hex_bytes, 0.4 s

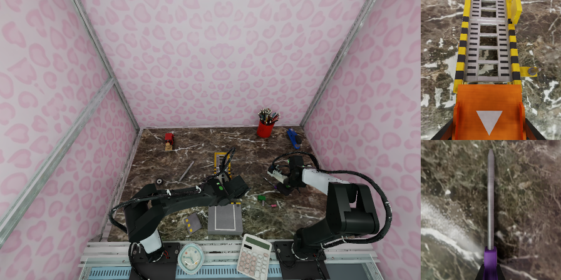R 346 858 399, -16 97 19, 75 0 66, 11. L 48 774 359, 6 83 56, 100 -7 -2, 65. Camera 876, -1 76 65, 100 2 0

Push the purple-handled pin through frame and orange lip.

7E47F87FF8177E3812B5A7DC80380780B7C88026E2
